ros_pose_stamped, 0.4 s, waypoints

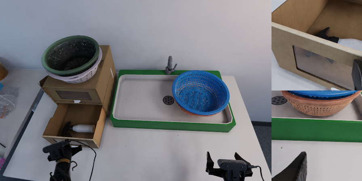R 209 -287 190, 90 -1 -44, 2 -100 7, 99. L 239 406 129, 81 37 -46, 41 -91 -1, 0. Camera -6 -2 889, 60 11 -79, 9 -99 -6
right_pose: {position: {x: 0.2088, y: -0.2865, z: 0.1902}, orientation: {x: 0.847, y: 0.028, z: 0.531, w: 0.023}}
right_gripper: {position: 0.0992}
left_pose: {position: {x: 0.2392, y: 0.4063, z: 0.1288}, orientation: {x: -0.836, y: -0.173, z: -0.509, w: 0.114}}
left_gripper: {position: 0.0000}

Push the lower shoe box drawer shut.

right_pose: {position: {x: 0.2087, y: -0.2864, z: 0.1904}, orientation: {x: 0.847, y: 0.028, z: 0.530, w: 0.023}}
right_gripper: {position: 0.0995}
left_pose: {position: {x: 0.2929, y: 0.4070, z: 0.1262}, orientation: {x: -0.835, y: -0.158, z: -0.517, w: 0.101}}
